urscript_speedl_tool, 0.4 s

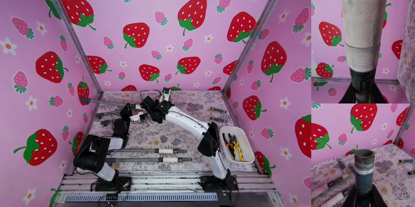R 66 621 543, 41 34 85, 90 -2 -43, 21. L -192 679 548, 6 -12 99, -8 99 12, 22. Camera 894, -1 77 64, 100 2 0

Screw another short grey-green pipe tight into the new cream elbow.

speedl(in_tool([0.005, -0.001, -0.002, 0.00, 0.00, 0.00]), a=5) # right
rq_move(255) # right
speedl(in_tool([-0.003, 0.001, 0.000, 0.00, -0.01, 0.00]), a=5) # left
rq_move(255) # left
